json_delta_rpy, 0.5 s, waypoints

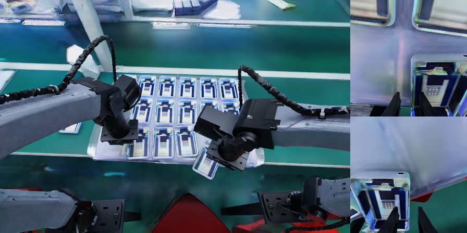R 130 -89 60, 0 1 -100, -52 -85 -1, 28. L 207 204 52, -1 0 -100, 2 -100 0, 28. Camera -11 62 566, 51 -3 -86, -5 -100 1

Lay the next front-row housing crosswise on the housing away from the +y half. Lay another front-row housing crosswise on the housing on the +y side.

{"right": {"position": {"x": 0.4, "y": -3.5, "z": -10.1}, "rotation": {"roll": -0.9, "pitch": 0.7, "yaw": 0.0}, "grip": 0.31}, "left": {"position": {"x": 3.4, "y": -0.6, "z": -2.7}, "rotation": {"roll": -0.1, "pitch": -0.1, "yaw": -0.1}, "grip": 0.31}}
